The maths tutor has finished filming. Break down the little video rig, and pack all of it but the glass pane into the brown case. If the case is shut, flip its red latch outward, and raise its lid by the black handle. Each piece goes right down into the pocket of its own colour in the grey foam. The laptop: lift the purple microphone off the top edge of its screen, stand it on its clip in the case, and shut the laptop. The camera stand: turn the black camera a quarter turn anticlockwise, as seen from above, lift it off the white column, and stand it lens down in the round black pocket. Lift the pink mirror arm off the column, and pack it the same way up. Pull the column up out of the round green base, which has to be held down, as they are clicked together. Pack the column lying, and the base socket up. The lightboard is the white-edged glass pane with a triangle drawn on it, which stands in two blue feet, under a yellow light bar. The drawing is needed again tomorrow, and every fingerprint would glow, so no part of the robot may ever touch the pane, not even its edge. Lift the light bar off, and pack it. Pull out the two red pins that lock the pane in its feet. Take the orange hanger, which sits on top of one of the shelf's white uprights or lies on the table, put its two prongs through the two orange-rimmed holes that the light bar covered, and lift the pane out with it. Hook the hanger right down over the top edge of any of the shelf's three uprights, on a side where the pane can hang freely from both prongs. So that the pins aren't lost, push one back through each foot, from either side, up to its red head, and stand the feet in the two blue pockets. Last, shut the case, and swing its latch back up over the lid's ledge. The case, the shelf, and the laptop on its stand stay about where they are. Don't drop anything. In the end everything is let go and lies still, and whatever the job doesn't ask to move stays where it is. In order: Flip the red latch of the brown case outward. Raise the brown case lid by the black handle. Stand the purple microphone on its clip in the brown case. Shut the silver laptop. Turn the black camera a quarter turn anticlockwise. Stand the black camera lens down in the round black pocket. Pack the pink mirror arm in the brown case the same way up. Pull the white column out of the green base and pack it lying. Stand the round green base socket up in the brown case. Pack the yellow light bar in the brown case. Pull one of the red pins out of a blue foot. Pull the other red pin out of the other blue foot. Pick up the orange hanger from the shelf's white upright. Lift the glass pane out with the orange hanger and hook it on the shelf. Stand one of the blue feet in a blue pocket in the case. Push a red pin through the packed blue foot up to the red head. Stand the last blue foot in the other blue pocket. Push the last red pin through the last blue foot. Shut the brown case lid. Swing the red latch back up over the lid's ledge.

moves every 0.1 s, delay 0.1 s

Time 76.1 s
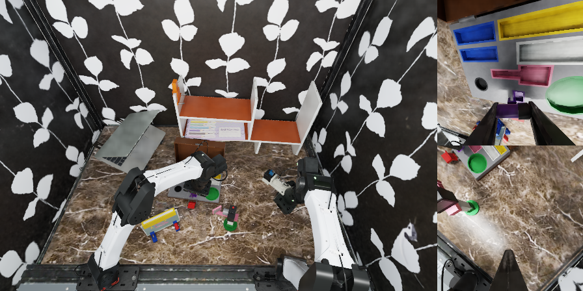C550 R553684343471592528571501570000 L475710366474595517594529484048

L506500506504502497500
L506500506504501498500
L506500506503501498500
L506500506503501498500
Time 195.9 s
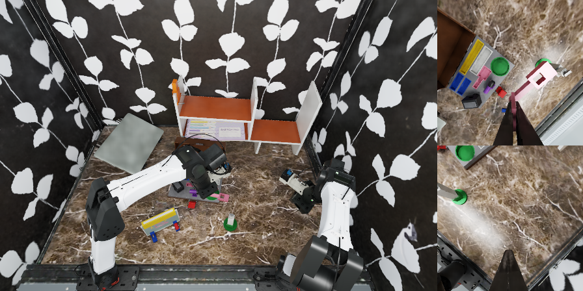C550 R568684343471591528571501570000 L492684353518597515552504415006

L473491539514499500496
L471493540515497501496
L473495534514498501496
L476499534515498501496
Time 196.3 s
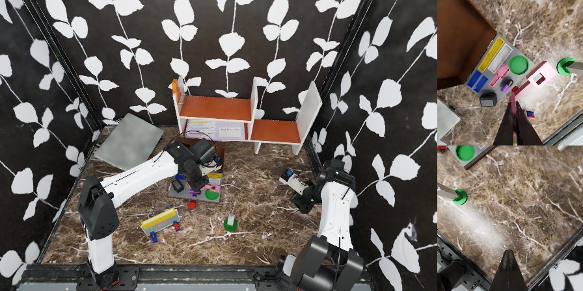C550 R568684343471591528571501570000 L483686363515596525555513417006

L478502536517498500496
L479503537518498500496
L488496529515499499496
L493497522513499499496
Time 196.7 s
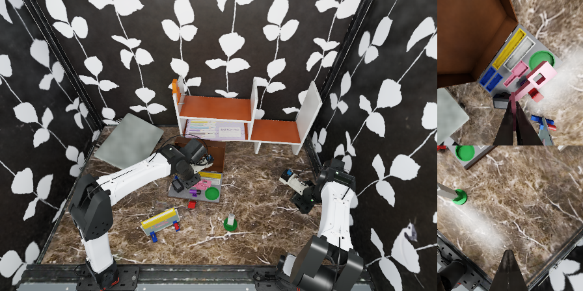C550 R568684343471591528571501570000 L474691371510593534556523421006

L495498515511500499496
L492504511509499500496
L492503509507499501496
L493500510507499500496
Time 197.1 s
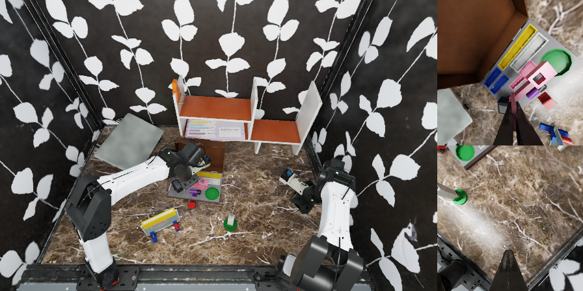C550 R568684343471591528571501570000 L472695374509591540556528422006

L494496510507499499496
L495497509507499499496
L495496508506499499496
L495495508506499499496
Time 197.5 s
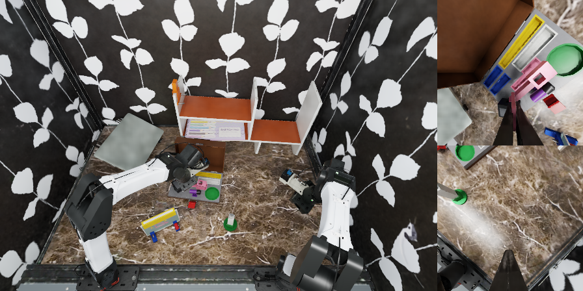C550 R568684343471591528571501570000 L470699374507591541556531423006

L495495508506499499496
L496493507506499499496
L498491507505499499496
L499489507505499498496
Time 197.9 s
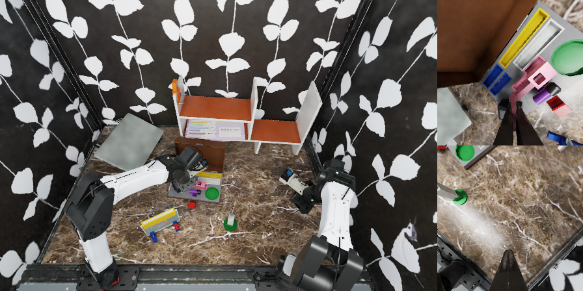C550 R568684343471591528571501570000 L469701375506590542556532423006

L499488506505499498496
L499488506505499498496
L498489505505499499496
L498490505504499499496
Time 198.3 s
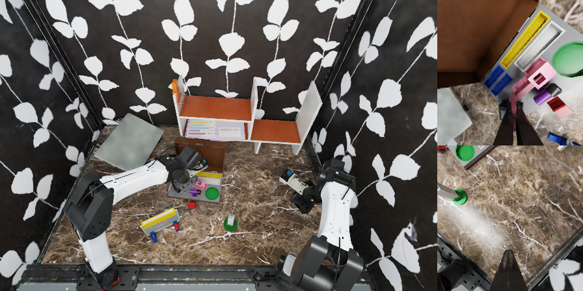C550 R568684343471591528571501570000 L469700376507590544556533424006

L499495503
hold
hold
hold
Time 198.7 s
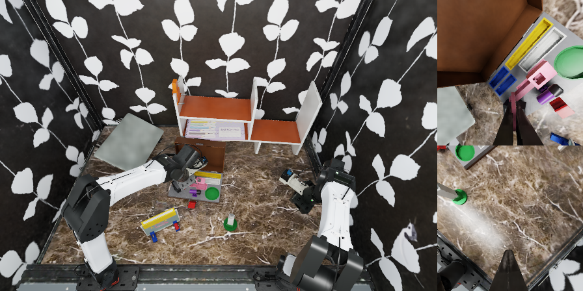C550 R568684343471591528571501570000 L468698377507588547557535426006

hold
L501508500499500501496
L501513501498500501496
L501516502497499501496
L501519502497500502496
L501522501497500502496
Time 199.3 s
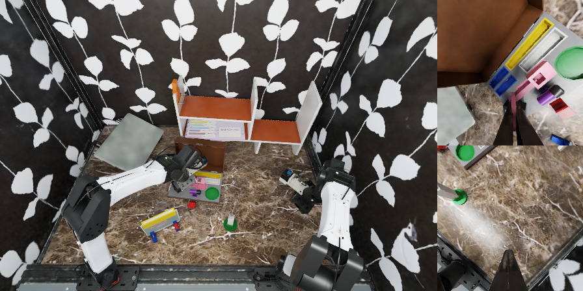C550 R568684343471591528571501570000 L468698377507588547557535426006

L501521501497500502496
L501520500
L501519501
L501519500
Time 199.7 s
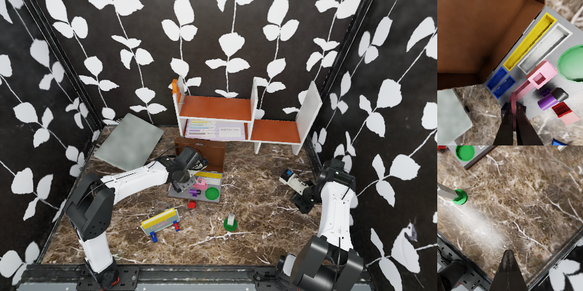C550 R568684343471591528571501570000 L469701377507588547557535426006

L500519500
L500517500
L500514500
L500513500
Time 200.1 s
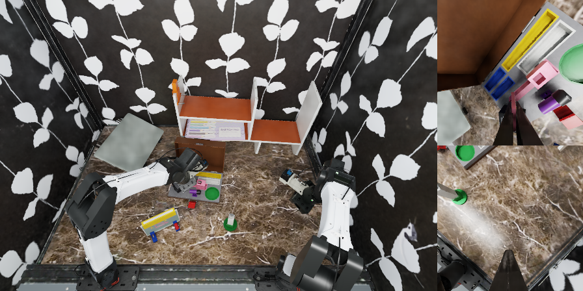C550 R568684343471591528571501570000 L469703377507588547557535426006

L500512499
L500513499
L500513499
L500511499
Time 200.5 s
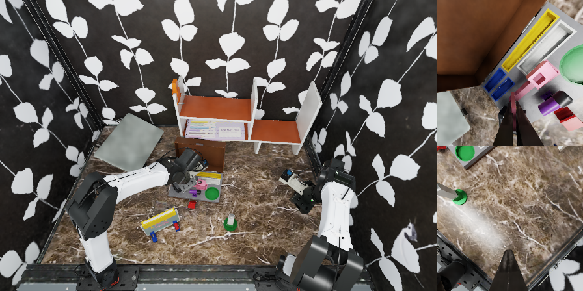C550 R568684343471591528571501570000 L469704378506588546557535425006

L500506499
hold
hold
hold
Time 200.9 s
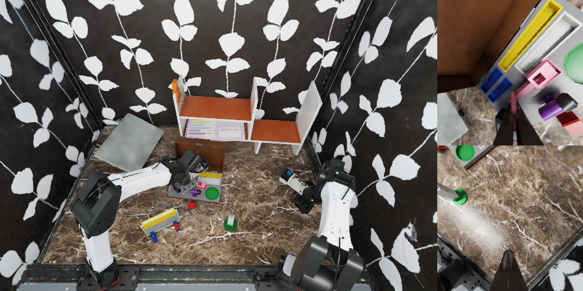C550 R568684343471591528571501570000 L469706377505589545556534425006

L503500497
L505500494500499499496
L507500493
L507500492
L504503487498500501496
L498507483494500502496
L496507484491500502496
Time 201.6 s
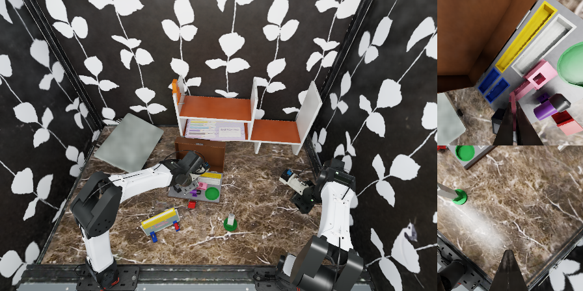C550 R568684343471591528571501570000 L470707376505589545557534425006

L497505486489499503496
L497504487486499503496
L498504489484500503496
L498505487483500503496
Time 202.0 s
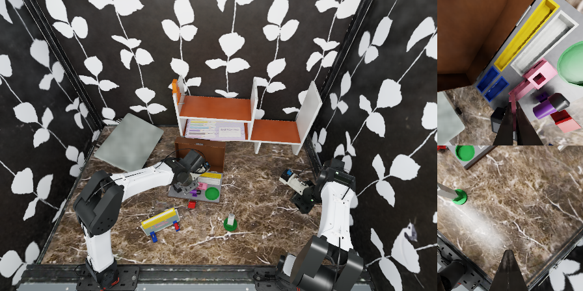C550 R568684343471591528571501570000 L470707376503591541558532425006

L498505487483500503496
L498505487483500503496
L497504487483499503496
L497504486483499503496
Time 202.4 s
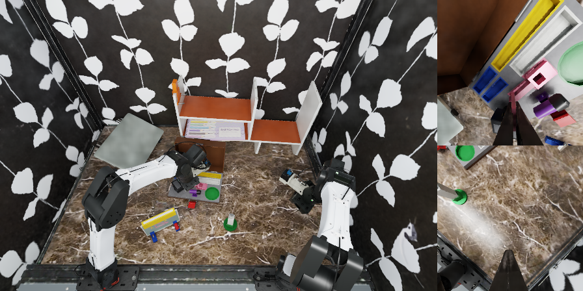C550 R568684343471591528571501570000 L470707377501595530558524422006

L498503486483499502496
L503502493487500500496
L508501499490500497496
L510500501493500496496
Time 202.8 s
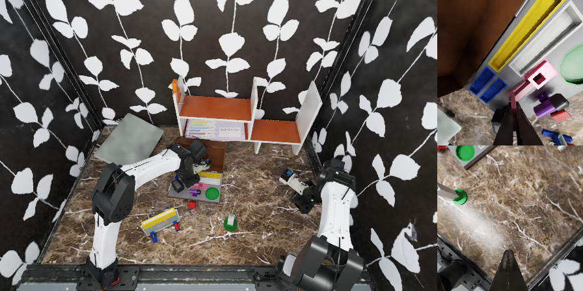C550 R568684343471591528571501570000 L470708377499598521559517421006

L509501501495501494496
L508502501496501493496
L508503501497502491496
L508504501498502490496
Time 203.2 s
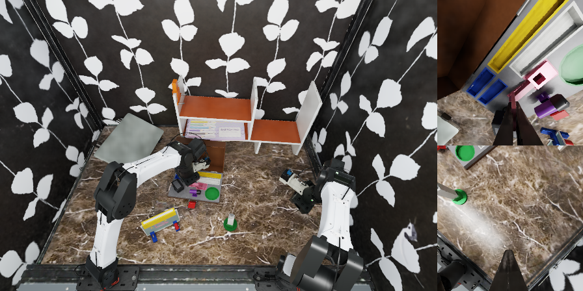C550 R568684343471591528571501570000 L470708378501599516560512421006

L507505501499502490496
L507504501499502490496
L507504502500502490496
L507504502500502490496
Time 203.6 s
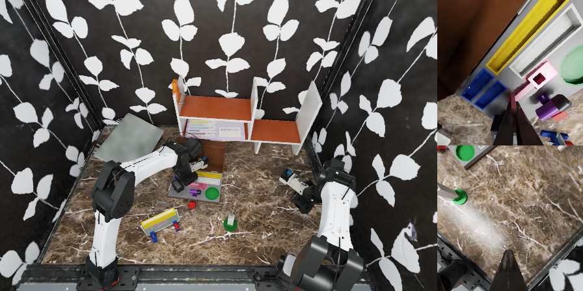C550 R568684343471591528571501570000 L469710378510599512561504421006

L505504501500502492496
L503504500500502495496
L500504499500501496496
L500503499
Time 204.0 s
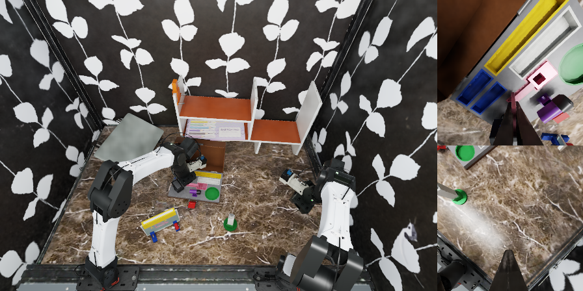C550 R568684343471591528571501570000 L469711378515598511561500421006

L501503499
L502502499
L501501499
L501502499
L501502499
L501501499
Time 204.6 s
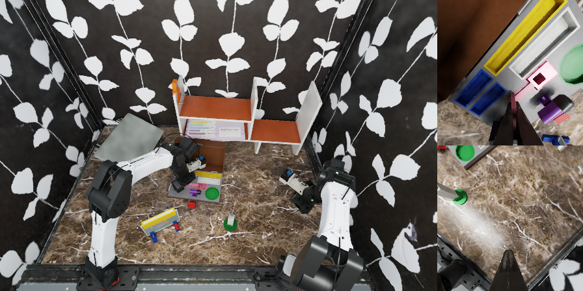C550 R568684343471591528571501570000 L469711378517598511561499421006

L501502499
hold
L501501499500501500514
L501501499499500500510
L501501499499500500507
L499501497
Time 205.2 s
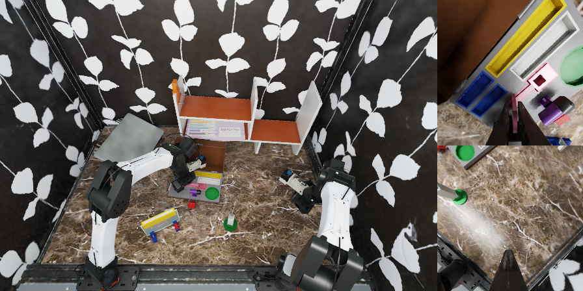C550 R568684343471591528571501570000 L469711379517598512561499421016

L499501496
L499501496
L498501497
L498501497
L499501498
hold
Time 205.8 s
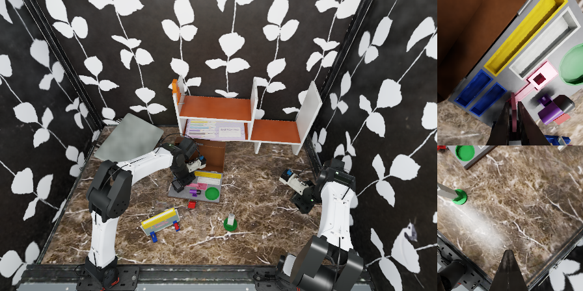C550 R568684343471591528571501570000 L469712378517598511561499421015

hold
L502499501
L502499501
L502498502
L502498502
L502498501
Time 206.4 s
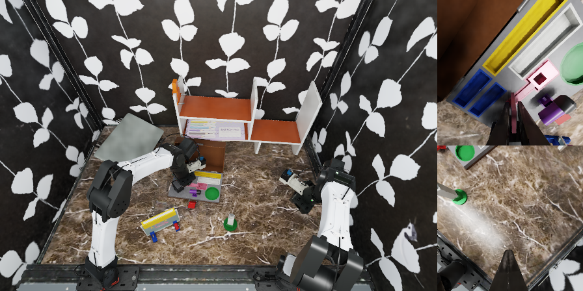C550 R568684343471591528571501570000 L469712378516598511561498421015

hold
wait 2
R500502498501495493540 L495492490496500502500
R501503497502490487540 L490485480491499503500
R499503494503487483540 L494471479490497500500
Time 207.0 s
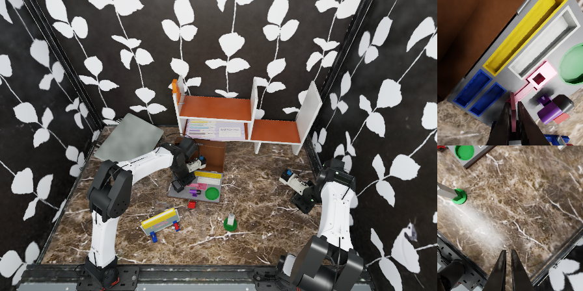C550 R568685343472592528570500571020 L469711377516598509561497421015

R498503493503486482520 L500460482490495497500
R500504494503489484507 L504456486492495495500
R499504493503488483500 L511459483489493492500
R497505492503487481500 L514467477484491491500
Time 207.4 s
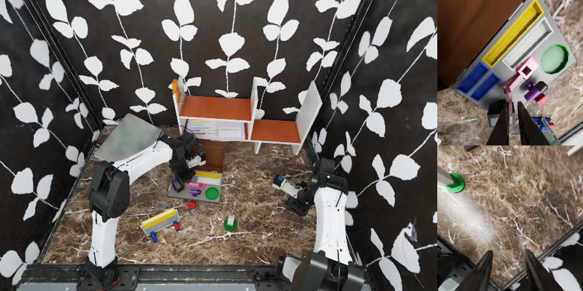C550 R566685341482594528559488580050 L470702375518598503563490423015

R494504490504485480500 L519474472481489490500
R494504489504485479500 L523481469479489490500
R496504489504486479500 L527493465477489491500
R496504489504487478500 L532497462476489491500
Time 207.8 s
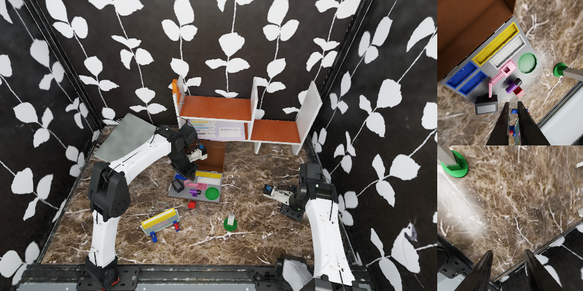C550 R562686338493595529542476588050 L476692370530595492568473432015

R496503488505488478500 L536501461476489490486
R496503488505489478500 L537502462477489489486
R501502493505495484500 L526502473483491491495
R501502494504497485500 L523510471483493493500
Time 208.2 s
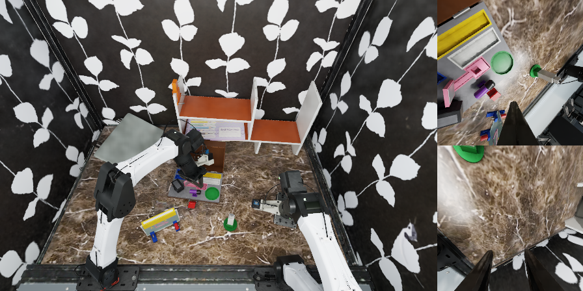C550 R557687333505594534518466592050 L486692360540589476570454446000

R500502492504497484500 L523515469483494495500
R498502492504496486500 L519514472486495496500
R499502491505496487500 L524516471486495494500
R499502492505497486500 L527519472485494493500
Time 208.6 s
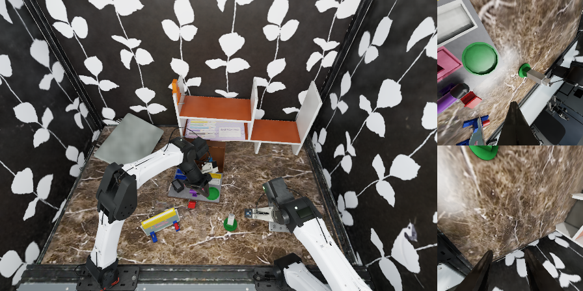C550 R553688331513592537504462592050 L492696352545583467570444457000

R497502493505496487500 L526518474486493493500
R496501493505495487500 L525521472485494494500
R497501494506496487500 L522525470485495495500
R495501494506494486500 L520529469484496496500
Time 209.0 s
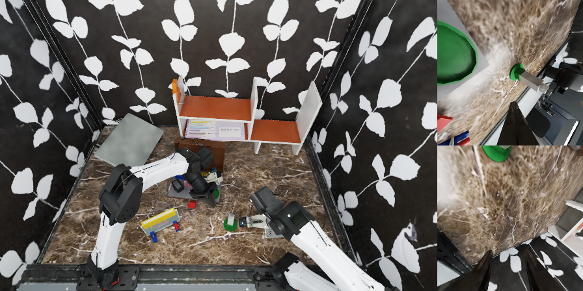C550 R549688328517589543490459590050 L499702344551575459569436468000

R492503493506492485500 L514521477488497497500
R489503493507490483500 L510511487493497498500
R486503493508488482500 L505502495497498498500
R485502494509487481500 L502500497498499498500
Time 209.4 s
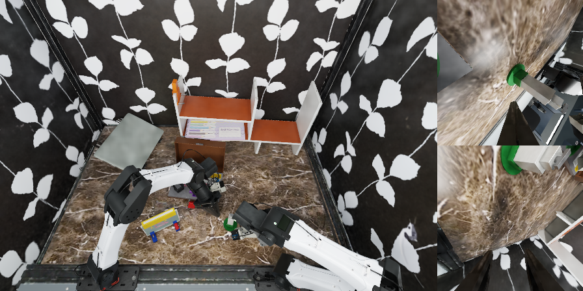C550 R542689324521585548470459586050 L503708338553570453569432477000

R486501496509487482500 L500500495
R485501497509487482500 L499500494
R484499499510486483500 L499501495
R482498500510485482500 L499500496
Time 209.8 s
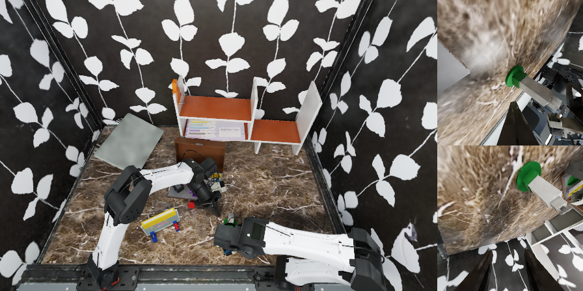C550 R535692321527579555447465577050 L503708338554569453569431478000

R480496502511484483500 L500498498
R477494503511483483500 L500498499
R475493505511482483500 L500498499
R474494506510481483500 L500498500
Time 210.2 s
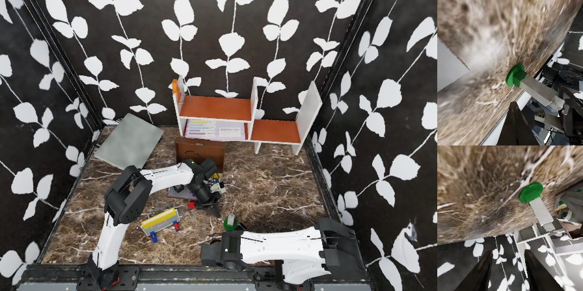C550 R528695319530571564428473564050 L503709338554569452569431479000

R474494509510480482500 L500498500
R473495510509480482500 L500498500
R479493509508484486500 L500498500
R481493509508485488500 L500498500
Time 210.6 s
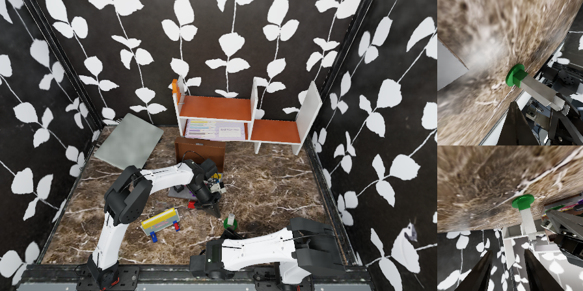C550 R521696320530562572415483550050 L503709337554569452569431479000

R483493509507485489500 L500498500
R482494509507486488500 L500498500
R483494509507487489500 L500498500
R486493507506490491500 L500498500
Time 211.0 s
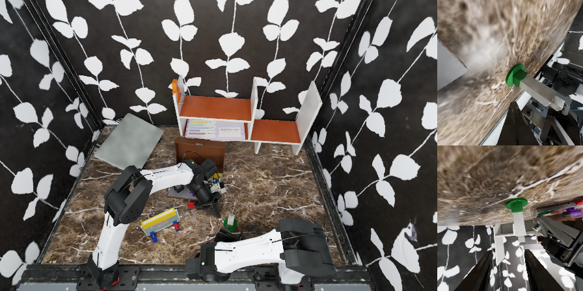C550 R517696321528558577409490541050 L503709337554569452569431479000

R489494507506491492500
R489495507506491491500
R489496507506491490500
R488497507505491490500
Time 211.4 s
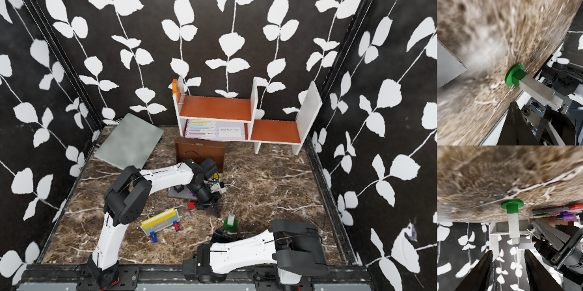C550 R514697322527555579407494535050 L503708337555569452568430478000

R490495506505493492500
R493493505505494494500
R496492505505495496500
R497492505504496496500
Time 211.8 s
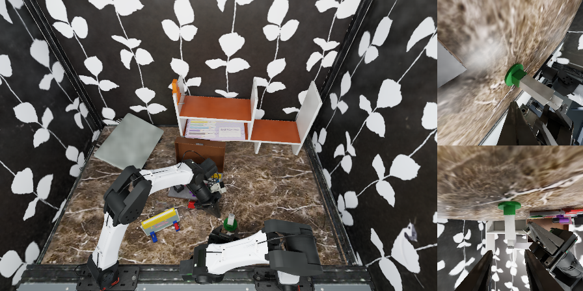C550 R512698323526553580405498532050 L503708337555569452568430478000

R497493504504496496500
R497493504504496496500
R498494503504497497500
R499495502503498497500
